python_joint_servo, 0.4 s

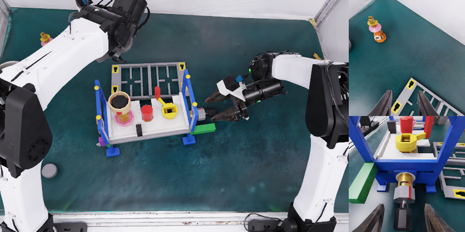R joints 5 128 83 -65 -65 -109, 335 -127 64, -21 90 -39, 98 20 -7, 59. L joints -26 119 105 -51 -38 -56, 484 186 167, 58 41 -71, 61 -79 5, 33. Camera -14 21 724, 44 -5 -90, -2 -100 5
right.servo_j([0.080, 2.228, 1.442, -1.137, -1.140, -1.910])
right.gripper.move(0.059)
left.servo_j([-0.454, 2.079, 1.831, -0.884, -0.666, -0.976])
left.gripper.move(0.033)

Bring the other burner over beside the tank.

left.servo_j([-0.348, 2.168, 1.823, -0.780, -0.658, -0.922])
